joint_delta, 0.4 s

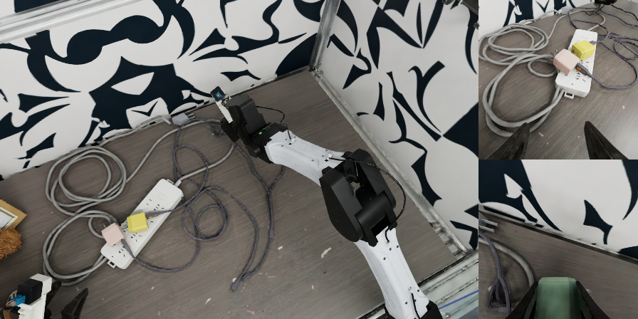R joints 11 141 109 -3 15 -14, 659 -228 56, 82 -11 -56, 12 -93 35, 41. L joints 16 94 44 0 48 39, 384 290 83, 62 -58 -52, -67 -74 2, 65. Camera 164 -9 776, 43 -20 -88, -45 -89 -1

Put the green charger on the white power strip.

R474456454510477471459 L500500500500500500501
